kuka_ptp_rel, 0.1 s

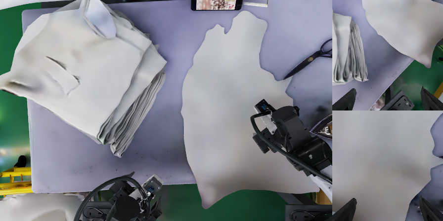R joints 30 100 80 -54 -4 -8, 325 -134 135, 21 21 -95, 63 -78 -3, 91. L joints -30 56 74 -78 7 10, 169 221 277, 39 -35 -85, -67 -74 0, 91. Camera 399 126 1219, -3 4 -100, 0 -100 -4

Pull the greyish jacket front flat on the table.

R: PTP_REL {A1 -0.18, A2 -0.46, A3 -0.03, A4 -0.30, A5 0.13, A6 0.16}
R: GRIP(91.8)
L: GRIP(91.8)
